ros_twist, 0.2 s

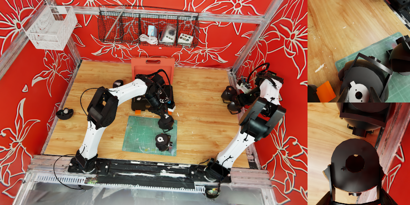R 365 -496 121, 14 6 -99, 27 -96 -2, 59. L 274 -65 104, -35 -58 -73, -87 50 2, 26. Camera -153 -9 897, 54 1 -84, 6 -100 2

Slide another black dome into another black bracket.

right_twist: {linear: {x: 0.010, y: -0.007, z: 0.027}, angular: {x: 0.00, y: -0.03, z: 0.00}}
right_gripper: {position: 0.047}
left_twist: {linear: {x: 0.000, y: 0.000, z: 0.000}, angular: {x: 0.00, y: 0.00, z: 0.00}}
left_gripper: {position: 0.022}
